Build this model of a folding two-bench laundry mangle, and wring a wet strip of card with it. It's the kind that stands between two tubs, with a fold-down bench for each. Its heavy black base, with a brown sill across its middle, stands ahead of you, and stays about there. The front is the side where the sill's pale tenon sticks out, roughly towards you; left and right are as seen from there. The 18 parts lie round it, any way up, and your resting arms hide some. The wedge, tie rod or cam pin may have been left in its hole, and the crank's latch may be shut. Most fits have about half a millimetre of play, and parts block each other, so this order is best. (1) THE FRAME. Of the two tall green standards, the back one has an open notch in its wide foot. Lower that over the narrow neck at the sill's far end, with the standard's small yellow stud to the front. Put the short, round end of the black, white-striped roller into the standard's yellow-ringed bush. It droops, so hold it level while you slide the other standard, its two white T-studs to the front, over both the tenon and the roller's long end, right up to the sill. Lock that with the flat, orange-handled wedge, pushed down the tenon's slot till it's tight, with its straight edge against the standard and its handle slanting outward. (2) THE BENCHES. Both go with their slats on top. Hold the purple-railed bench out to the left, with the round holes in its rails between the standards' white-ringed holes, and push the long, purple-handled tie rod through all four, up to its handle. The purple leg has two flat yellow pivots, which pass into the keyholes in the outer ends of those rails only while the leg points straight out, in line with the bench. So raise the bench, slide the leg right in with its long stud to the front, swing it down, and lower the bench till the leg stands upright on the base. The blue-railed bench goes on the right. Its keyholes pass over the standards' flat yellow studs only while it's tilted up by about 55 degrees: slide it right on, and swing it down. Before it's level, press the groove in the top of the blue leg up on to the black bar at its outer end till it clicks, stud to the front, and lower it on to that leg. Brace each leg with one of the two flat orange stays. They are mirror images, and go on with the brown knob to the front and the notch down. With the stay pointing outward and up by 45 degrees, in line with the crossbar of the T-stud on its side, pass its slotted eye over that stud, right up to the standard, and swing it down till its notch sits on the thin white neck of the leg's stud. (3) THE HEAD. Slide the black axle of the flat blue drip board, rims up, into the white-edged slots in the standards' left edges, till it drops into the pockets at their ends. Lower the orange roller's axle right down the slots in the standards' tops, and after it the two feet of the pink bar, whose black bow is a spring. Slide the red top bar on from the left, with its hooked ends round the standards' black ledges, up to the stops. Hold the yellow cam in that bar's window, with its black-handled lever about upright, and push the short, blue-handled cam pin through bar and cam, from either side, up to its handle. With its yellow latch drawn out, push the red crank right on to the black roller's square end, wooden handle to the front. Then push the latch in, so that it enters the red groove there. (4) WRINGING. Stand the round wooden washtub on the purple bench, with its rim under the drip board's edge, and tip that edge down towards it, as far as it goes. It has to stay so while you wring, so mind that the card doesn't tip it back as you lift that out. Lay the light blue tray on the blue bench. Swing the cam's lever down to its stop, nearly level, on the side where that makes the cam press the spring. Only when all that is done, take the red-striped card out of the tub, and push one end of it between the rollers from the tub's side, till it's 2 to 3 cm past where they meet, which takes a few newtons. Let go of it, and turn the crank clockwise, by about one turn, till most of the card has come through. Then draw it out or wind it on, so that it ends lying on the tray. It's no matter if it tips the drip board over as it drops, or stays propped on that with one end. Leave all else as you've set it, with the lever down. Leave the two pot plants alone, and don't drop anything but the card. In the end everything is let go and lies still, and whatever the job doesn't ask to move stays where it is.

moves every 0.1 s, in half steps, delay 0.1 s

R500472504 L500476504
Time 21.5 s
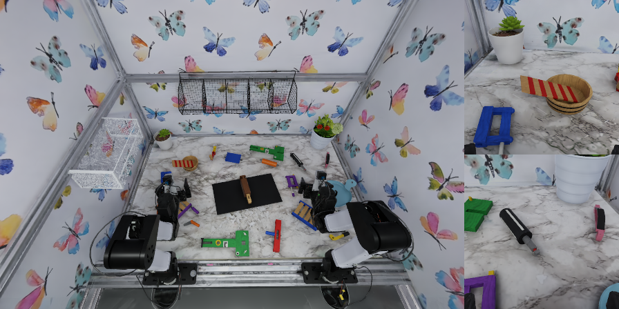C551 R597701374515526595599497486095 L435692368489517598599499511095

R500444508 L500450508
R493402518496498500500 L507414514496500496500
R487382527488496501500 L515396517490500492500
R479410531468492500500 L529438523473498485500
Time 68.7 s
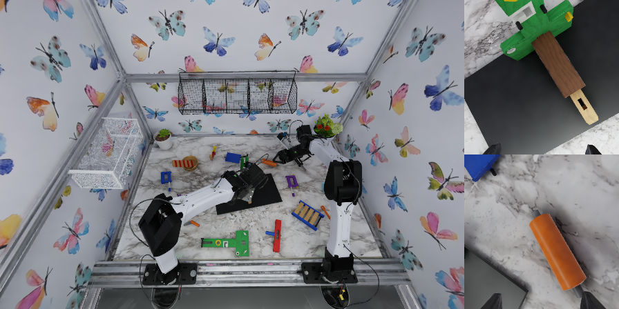C551 R560704407443579523574537557058 L508689354507587549592513464059

R582522508490512461500 L486478465502536496500
R590522504488514459500 L486480465504540494500
R578520504490512463500 L485482469504534494500
R586516500490512461500 L484482465504538494500
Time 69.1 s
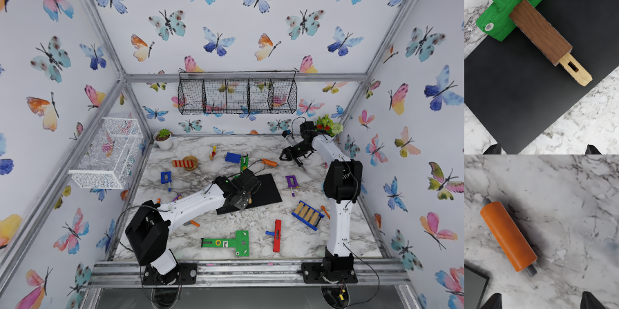C551 R571705411459587526583524551058 L505691346514590542583512446059

R592514498490512459500 L486484461504542492500
R574512499492508468500 L485486469506534492500
R582508502492510466500 L486488463506538492500
R586506504492512464500 L488490459506542490500
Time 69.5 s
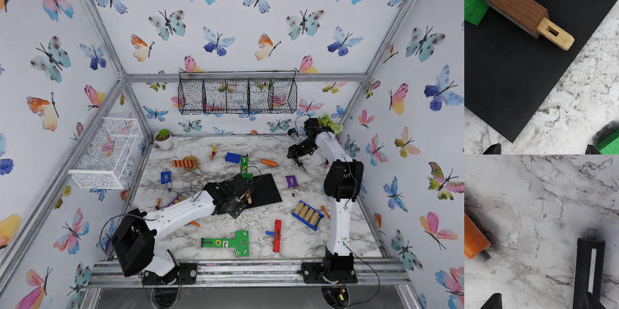C551 R582704413474593527588511546058 L502692339522591535572510431059

R566530505491508470500 L482498447506550490500
R544558502491506478500 L481500443507554488500
R522558493489502485500 L485502443509556486500
R512546493490500492500 L487504441509558484500
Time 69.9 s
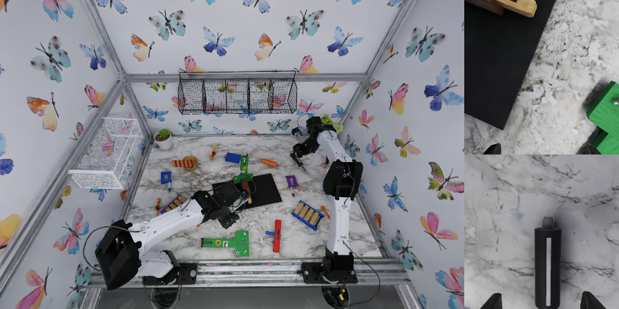C551 R590706415487595527591501541058 L498695329530592526553507416059

R510528492494500494500 L489508441511558482500
R508516494496500496500 L491508441511558480500
R506514494 L491512443513556479500
R506514492 L493514446513552479500
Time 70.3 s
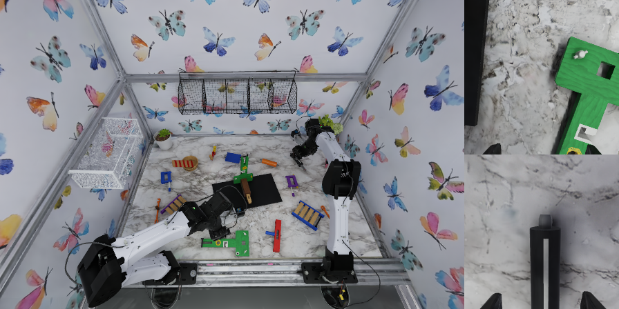C551 R591709415488596526591500541058 L494700317539591515528504404059

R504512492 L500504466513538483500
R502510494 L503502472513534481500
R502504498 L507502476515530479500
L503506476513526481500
